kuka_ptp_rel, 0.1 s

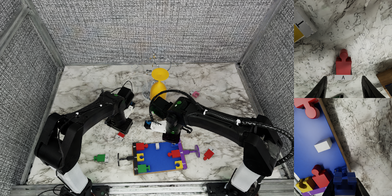R joints 49 100 77 -64 -1 -25, 210 -57 94, 1 3 -100, 96 -27 0, 30. L joints -27 100 67 -56 1 2, 271 163 56, 0 -1 -100, -49 -87 1, 54. Camera -92 49 844, 57 -1 -82, -2 -100 0

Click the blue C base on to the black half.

R: PTP_REL {A1 4.31, A2 0.72, A3 1.35, A4 -0.50, A5 0.00, A6 0.74}
R: GRIP(0.0)
L: GRIP(54.2)
